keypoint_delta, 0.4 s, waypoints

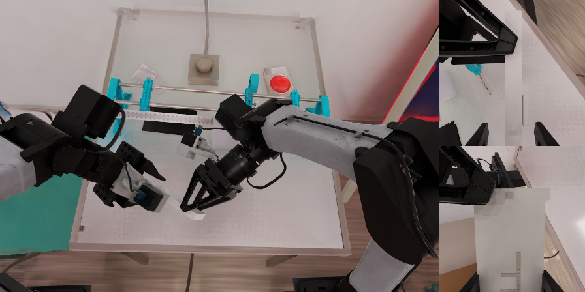R -22 587 157, -72 38 -58, 32 92 21, 54. L -98 581 188, 61 79 -5, -49 33 -81, 44. Camera 701, 4 90 43, 100 -5 0

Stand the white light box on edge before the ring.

R500500500503510503496490499 L500500500521486536477515464
